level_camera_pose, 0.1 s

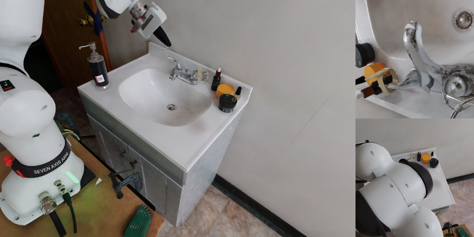R -21 395 866, 69 68 -23, -45 66 60, 4. Camera 534, 5 72 69, 100 -6 0
R495599467569568477455566560004

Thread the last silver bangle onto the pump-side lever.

R497603467570567476453569556000
